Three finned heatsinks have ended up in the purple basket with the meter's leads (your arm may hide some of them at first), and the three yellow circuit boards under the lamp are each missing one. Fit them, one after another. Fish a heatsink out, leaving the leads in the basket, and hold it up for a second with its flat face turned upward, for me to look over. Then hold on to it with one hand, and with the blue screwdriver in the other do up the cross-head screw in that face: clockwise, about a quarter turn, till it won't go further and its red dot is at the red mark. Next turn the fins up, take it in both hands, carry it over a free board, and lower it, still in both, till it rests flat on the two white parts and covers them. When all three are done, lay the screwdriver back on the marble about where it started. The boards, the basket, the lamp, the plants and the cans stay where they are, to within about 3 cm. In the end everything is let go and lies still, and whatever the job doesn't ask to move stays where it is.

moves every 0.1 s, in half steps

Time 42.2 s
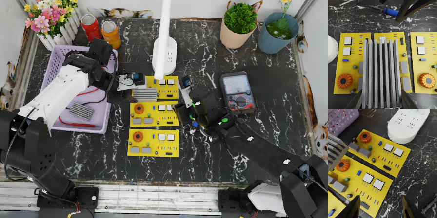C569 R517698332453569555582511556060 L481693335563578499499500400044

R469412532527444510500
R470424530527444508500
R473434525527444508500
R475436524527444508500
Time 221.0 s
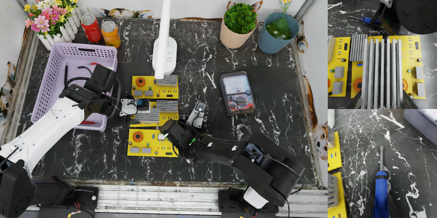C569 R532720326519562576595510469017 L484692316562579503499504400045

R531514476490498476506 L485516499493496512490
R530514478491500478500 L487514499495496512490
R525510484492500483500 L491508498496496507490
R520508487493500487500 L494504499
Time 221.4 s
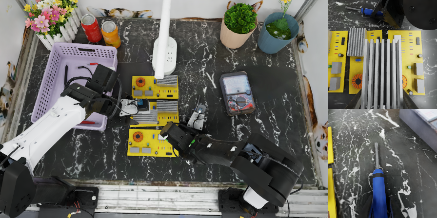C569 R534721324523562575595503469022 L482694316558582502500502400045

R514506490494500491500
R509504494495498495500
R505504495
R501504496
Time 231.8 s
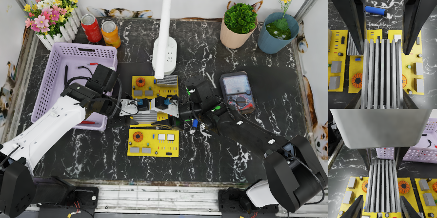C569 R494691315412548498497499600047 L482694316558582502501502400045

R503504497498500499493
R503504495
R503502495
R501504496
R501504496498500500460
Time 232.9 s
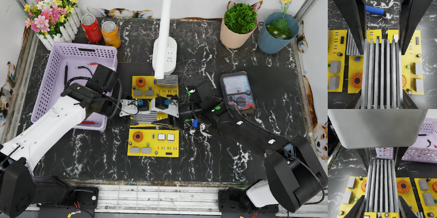C569 R494691315412548498497499600044 L482694316557582502501501400045

R501502496
R503502497
R501502498
R501502498
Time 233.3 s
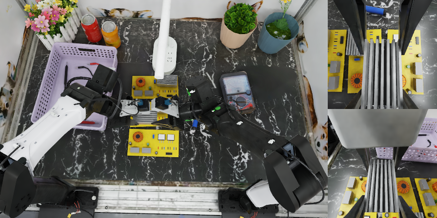C569 R494692315412547498497499600044 L482694315557582502501501400045

R501502496
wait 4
R516510490 L517506492
R533518482 L533514484
R551530471497498497490 L548526478
R559534470 L559532480502500500490
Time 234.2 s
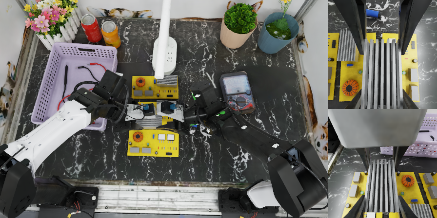C569 R499694311412547497498501600044 L487697312558582500500499400045

R559542472 L559542482
R559548472 L559550482
R552558475503498497490 L552558484504498499490
R544560479 L543560490506498501490
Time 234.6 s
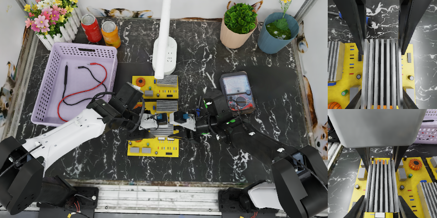C569 R509702306412548497498504600044 L497705306558581497500496400045

R526544490508498498490 L527544500508498500490
R516542498508498500490 L516542508509498502490
R507542504508498500490 L507542513511498502490
R507544504506498501490 L507544511509498502490
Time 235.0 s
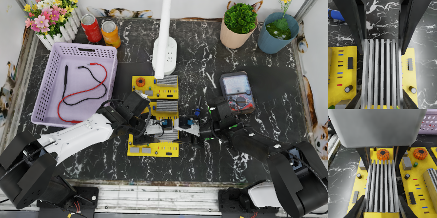C569 R512709304413549497499504600044 L500711304559581496499496400045

R505538503506498501490 L505540513509498502490
R503530505508498500490 L501532514509498502490
R499526506508498500490 L499526515509498502490
R498524507508496500490 L497524515509498502490
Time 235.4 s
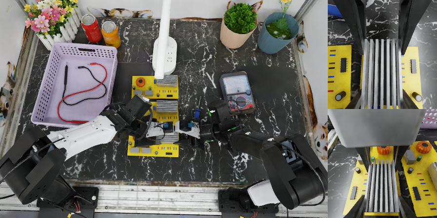C569 R513714304413549497499504600044 L501716304559581496499496400045

R498522507508496500490 L497524515509498502490
R498518507506498501490 L497520515509498502490
R498518507506498501490 L497518513509498502490
R498518507506498501490 L497520513509498502490
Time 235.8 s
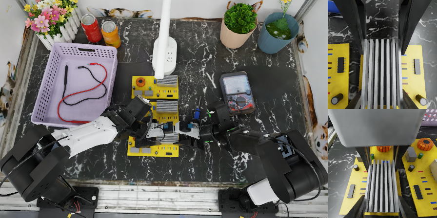C569 R513716304413549497499504600044 L501718304559581497499497400045

R498516507506498501490 L497516513509498502490
R498512507 L497512513509498502490
R499508506 L497510513507498502490
R499508506 L496510511507498502490
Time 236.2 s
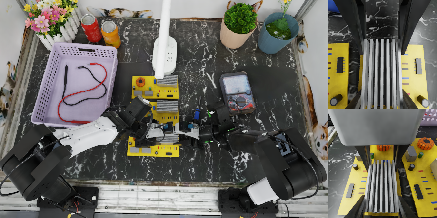C569 R513716304412548497499503600044 L501719304559581497499497400045

R499508506 L496510511507498502490
R497508505 L496510511507498502490
R497508505 L496510511507498502490
R499508504 L496508509505498503490
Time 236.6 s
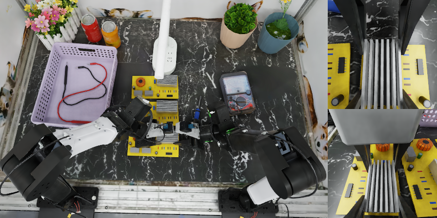C569 R513716304412547498498502600044 L501719305559580498499498400045

R499508504 L496508507
R499508502 L496508507
R499508502 L496508507
R499508502 L496508507
R499508502 L496508507
R499508502 L496508507
R499508502 L496508507
R499508502 L495508505
R499508502 L495508505
R498508500 L495508505
R500506500 L497506505
R500504500 L499504502500500500490
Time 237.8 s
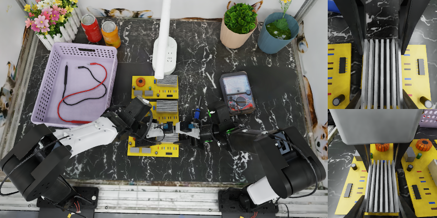C569 R513717305412547498498501600044 L501719305559580499499499400045

R500504500500500498514 L499504502500500500525
R500504500500500498513 L499504502500500500525
R500504500500500498512 L499504502500500500522
L490510494495500505500
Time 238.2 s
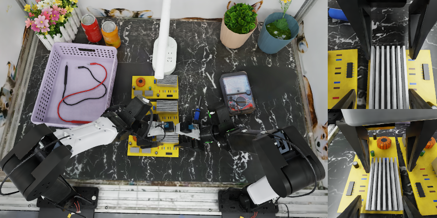C569 R514718303412548497498503600056 L503718307562578501499503400068

R498494507 L485512489494500508500
R498494507 L485512489494498508500
R496488509507500502500 L489502490495498505500
R495482512509500502500 L492496494497498503500
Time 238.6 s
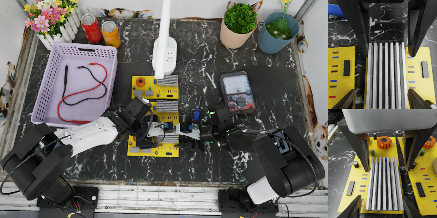C569 R514718303412548497498503600056 L502719306561579500499501400068

R495472514511500504500 L495484497500498500500
R494464516516500506500 L500474500503500497500
R492452518518500508500 L503460505508500492500
R492448518521500509500 L506446509512498489500
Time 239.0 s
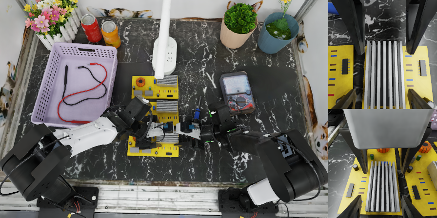C569 R513715304412547499498499600056 L502718306561579500499501400068

R490438519523500511500 L509434510515498486500
R492432518525502510500 L508430508515500486500
R502426516523502509500 L501428506514500488500
R511424512518500508500 L495426503510500491500
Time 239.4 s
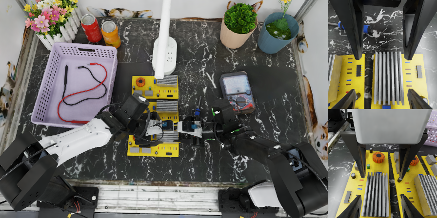C569 R513706306410543503498488599056 L502710307565576505499507400068

R535432508509500504500 L478416501507500494500
R551436506 L465406500505500495500
R546450501 L468416497505500495500
R531464491 L479434491
